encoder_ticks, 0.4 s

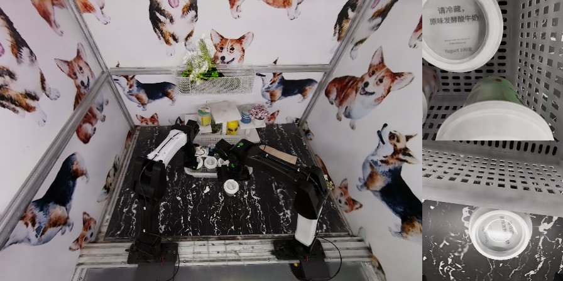R joints 45 109 97 -74 2 42, 264 -36 146, 7 4 -100, 8 -100 -4, 89. L joints -20 119 105 -72 9 72, 378 136 122, 0 -17 -99, -100 4 -1, 71. Camera -114 58 882, 64 -1 -77, -2 -100 -1
2562,3285,3147,1210,2065,2526,89,1821,3401,3237,1229,2155,2872,71

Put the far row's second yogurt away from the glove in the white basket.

2562,3284,3148,1196,2084,2525,89,1822,3404,3236,1227,2151,2885,67
